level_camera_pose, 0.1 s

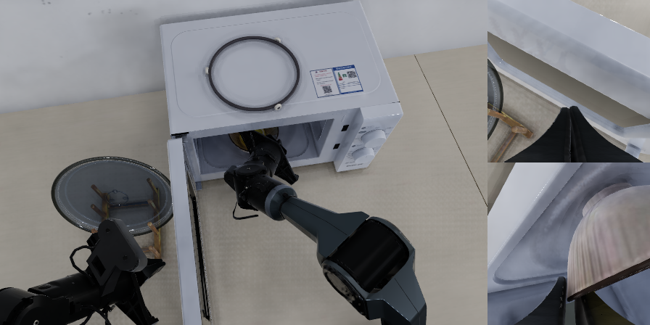R 67 784 412, 25 65 72, -70 -39 60, 6. L -146 658 117, 50 78 38, 61 0 -79, 0. Camera 886, 0 91 42, 100 0 0
R517696353525565572430461560006 L464665279550578538561500421000

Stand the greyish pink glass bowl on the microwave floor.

R518696353528565571432461562026
